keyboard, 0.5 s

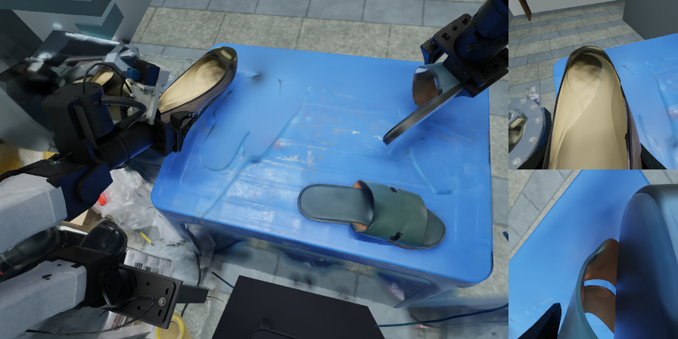R 276 464 358, 0 98 18, 55 15 -82, 68. L -202 451 327, 45 49 75, 85 4 -53, 64. Camera 708, -12 91 40, 99 13 0

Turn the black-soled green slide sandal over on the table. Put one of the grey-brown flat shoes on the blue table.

R> x40 L> d95 f27 w8 i4 q4 l1 x40
